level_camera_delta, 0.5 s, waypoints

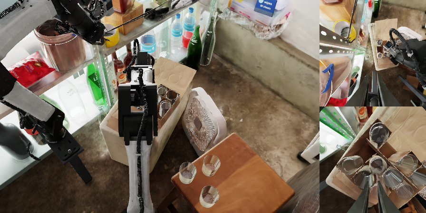R -67 861 628, -7 94 33, 98 0 21, 18. L -201 598 667, 24 91 33, 81 0 -59, 18. Camera 960, 0 83 56, 100 0 0

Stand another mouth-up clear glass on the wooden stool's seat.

R499531498497499502501 L500500500500500500501
